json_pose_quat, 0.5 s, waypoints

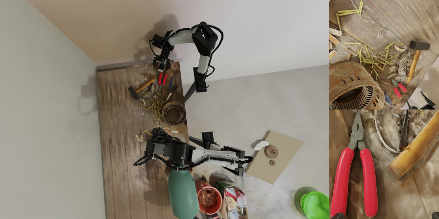R 312 -339 74, 37 53 -76, 92 -31 23, 81. L 357 116 273, 36 -39 -85, 59 -61 52, 42. Camera 313 93 960, -1 -14 -99, -100 9 0
{"right": {"position": [0.312, -0.339, 0.074], "rotation": [0.100, -0.738, -0.581, -0.329], "gripper": 0.081}, "left": {"position": [0.357, 0.116, 0.273], "rotation": [0.254, 0.893, 0.358, 0.097], "gripper": 0.042}}

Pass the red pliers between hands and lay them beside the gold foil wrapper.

{"right": {"position": [0.308, -0.331, 0.072], "rotation": [0.127, -0.736, -0.570, -0.343], "gripper": 0.080}, "left": {"position": [0.358, 0.116, 0.273], "gripper": 0.044}}
